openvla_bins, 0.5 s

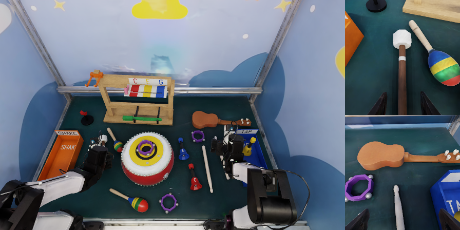R 251 127 952, 2 -31 95, 100 3 -2, 95. L -335 197 925, -19 -16 97, 97 -17 16, 46. Camera 893, 1 -64 -77

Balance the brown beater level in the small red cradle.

128 128 128 128 128 128 254 125 120 151 133 130 128 119
